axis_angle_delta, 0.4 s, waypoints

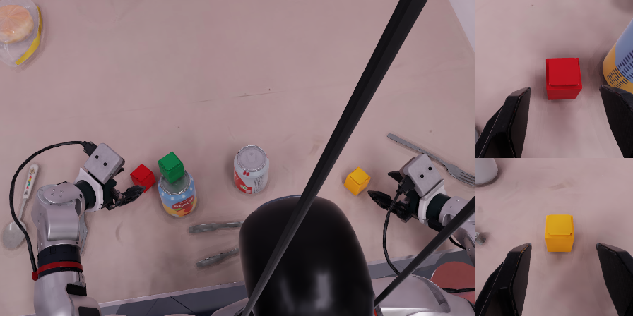R 246 -248 73, 74 43 -51, 50 -87 -1, 53. L 361 201 53, 47 -63 -61, -79 -61 2, 56. Camera -105 94 906, 48 -10 -87, -20 -98 0

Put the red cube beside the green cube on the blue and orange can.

right position: 0.0 0.0 0.0; gripper: 5.4
left position: 0.8 -0.9 -2.2; rotation: 0.61 0.58 -0.55 0.8; gripper: 5.6
